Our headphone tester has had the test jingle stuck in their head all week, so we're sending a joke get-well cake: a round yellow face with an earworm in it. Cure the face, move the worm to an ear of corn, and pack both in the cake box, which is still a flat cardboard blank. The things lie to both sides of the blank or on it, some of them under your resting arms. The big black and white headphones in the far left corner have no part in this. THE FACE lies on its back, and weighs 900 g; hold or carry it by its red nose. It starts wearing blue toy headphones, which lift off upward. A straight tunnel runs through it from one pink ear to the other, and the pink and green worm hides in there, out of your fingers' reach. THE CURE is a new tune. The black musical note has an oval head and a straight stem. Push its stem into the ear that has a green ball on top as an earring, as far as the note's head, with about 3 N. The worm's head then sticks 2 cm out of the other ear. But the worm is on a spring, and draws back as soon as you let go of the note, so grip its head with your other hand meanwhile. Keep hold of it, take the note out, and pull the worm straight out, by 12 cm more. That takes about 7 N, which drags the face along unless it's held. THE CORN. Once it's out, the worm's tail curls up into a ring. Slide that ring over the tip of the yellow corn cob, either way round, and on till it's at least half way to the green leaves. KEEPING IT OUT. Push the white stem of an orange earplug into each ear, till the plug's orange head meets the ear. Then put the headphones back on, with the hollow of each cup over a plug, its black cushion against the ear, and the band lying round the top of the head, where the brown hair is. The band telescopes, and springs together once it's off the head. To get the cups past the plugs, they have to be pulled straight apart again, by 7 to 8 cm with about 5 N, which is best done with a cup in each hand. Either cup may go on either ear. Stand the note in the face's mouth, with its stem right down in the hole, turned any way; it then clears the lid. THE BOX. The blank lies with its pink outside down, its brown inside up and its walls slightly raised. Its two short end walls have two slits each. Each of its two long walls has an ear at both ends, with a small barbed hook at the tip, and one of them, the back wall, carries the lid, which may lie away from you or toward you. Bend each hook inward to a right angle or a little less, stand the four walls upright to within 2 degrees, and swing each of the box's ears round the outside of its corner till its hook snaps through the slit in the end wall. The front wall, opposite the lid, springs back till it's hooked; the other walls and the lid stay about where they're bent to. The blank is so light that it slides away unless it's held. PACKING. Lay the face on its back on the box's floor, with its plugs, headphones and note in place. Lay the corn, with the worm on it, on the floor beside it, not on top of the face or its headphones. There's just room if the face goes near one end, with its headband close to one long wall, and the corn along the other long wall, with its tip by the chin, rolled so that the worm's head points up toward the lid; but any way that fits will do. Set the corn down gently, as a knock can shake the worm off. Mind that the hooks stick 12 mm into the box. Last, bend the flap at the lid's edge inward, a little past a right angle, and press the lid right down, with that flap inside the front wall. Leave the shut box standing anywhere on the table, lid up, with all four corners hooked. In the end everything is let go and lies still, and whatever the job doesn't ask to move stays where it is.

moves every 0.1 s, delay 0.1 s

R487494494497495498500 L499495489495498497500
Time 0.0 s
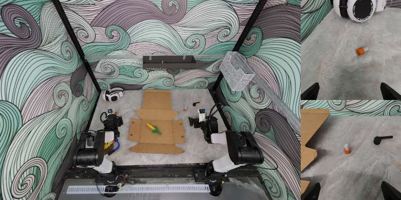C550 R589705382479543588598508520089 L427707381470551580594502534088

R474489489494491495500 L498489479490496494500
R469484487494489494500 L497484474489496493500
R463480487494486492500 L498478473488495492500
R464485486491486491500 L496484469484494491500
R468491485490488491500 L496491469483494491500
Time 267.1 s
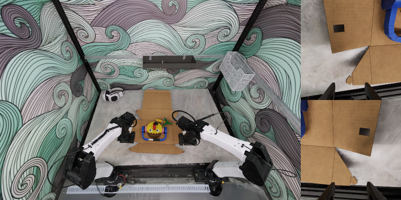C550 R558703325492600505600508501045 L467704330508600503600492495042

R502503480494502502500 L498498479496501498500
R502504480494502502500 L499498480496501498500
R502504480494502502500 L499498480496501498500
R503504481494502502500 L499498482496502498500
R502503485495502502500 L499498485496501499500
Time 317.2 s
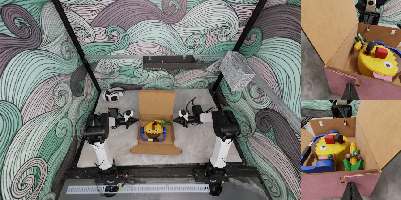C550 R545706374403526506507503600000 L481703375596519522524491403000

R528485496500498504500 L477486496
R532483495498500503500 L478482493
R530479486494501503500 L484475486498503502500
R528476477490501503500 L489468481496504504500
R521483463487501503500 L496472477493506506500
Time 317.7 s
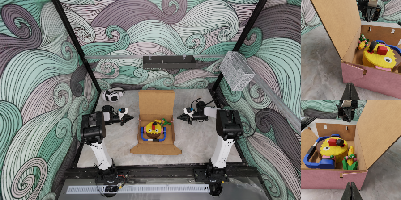C550 R552697374403524504503495600000 L472697377595520524525496403000

R516486455487502503500 L501477474492506509500
R513491448487503503500 L503482472491507512500
R510495460488503502500 L503489475493505511500
R510498463489504502500 L504490477493506513500
R510501462488504502500 L506492476492507516500
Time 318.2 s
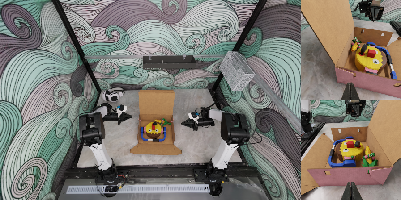C550 R556694359403523502503505600000 L471689373595527517520491403000

R511502454487504502500 L506490476491508518500
R511501453487504501500 L508488473491510520500
R510501452487504501500 L509489469489510522500
R508501461488503501500 L506492472490508519500
R508502461487503500500 L506493469490508522500
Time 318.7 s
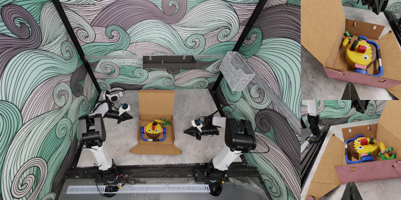C550 R558694343402522503506514599000 L473686368590544506513485402000

R508503460487502500500 L505494467489508524500
R508503454486502500500 L506494464490508527514
R507502453486502500500 L506493463491508529509
R506500465488501501500 L503496462493506531516
R505499478489500501500 L501498464494505532508
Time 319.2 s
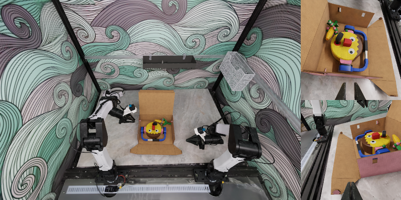C550 R559695329403523505510521597000 L478684358576564491506480402012

R504499489491500502500 L500501464497504533516
R504499491491500502500 L498501466499503533510
R504499491491500502500 L497502467503501532513
R504499491491500502500 L496503468505500531508
R504499491491500502500 L495504469508498530505
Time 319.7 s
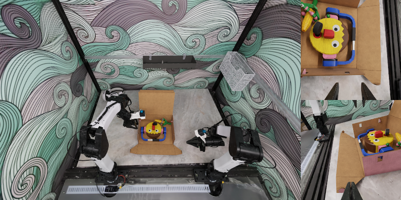C550 R559695327403523504510522597000 L483683347551585485503481402034

R504499492491500503500 L494506471511497529500
R504499492491500503500 L494507475514496527500
R503499492491500503500 L493507478517495526500
R502499493493499503500 L494508483520494522500
R501499495494499503500 L494509486521494520500
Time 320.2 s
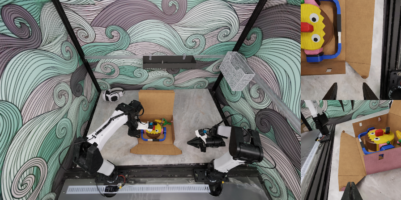C550 R560695326403524504510526596000 L486685333524597492501492400036

R501499497497499502500 L494511490523493516500
L495512493524493514500
L496514495524493511500
L498514498525493508500
L499515500525493505500
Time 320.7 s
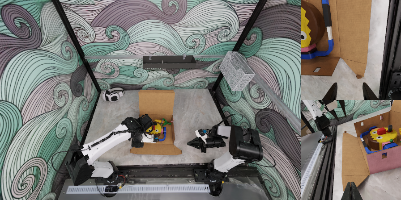C550 R560695325403523503510530595000 L487691323507599511498511401036

L500515501526493503500
L502515502526493501500
L503514503527493499500
L502507508522493498500
L502505509522493497500
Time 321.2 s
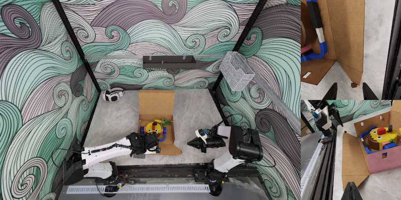C550 R560695325403523503510530595000 L489700317501596529495529404036

L503503509521494496500
L502506506520495497500
L500502508517495497500
L500499510516495496500
L500500509516495497500
